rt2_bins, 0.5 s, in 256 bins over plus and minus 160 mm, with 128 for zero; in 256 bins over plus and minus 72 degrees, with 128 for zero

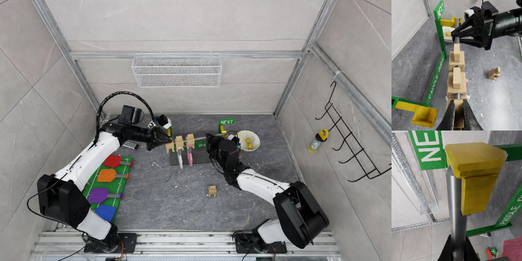R 392 -99 221, 91 37 -18, -20 0 -98, 12. L 344 73 263, 20 -82 -54, -97 -24 1, 10. Camera -128 -44 890, 64 0 -77, 0 -100 0

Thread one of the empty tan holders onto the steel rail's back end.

0 128 128 128 128 128 128 255 131 117 128 128 128 128 255
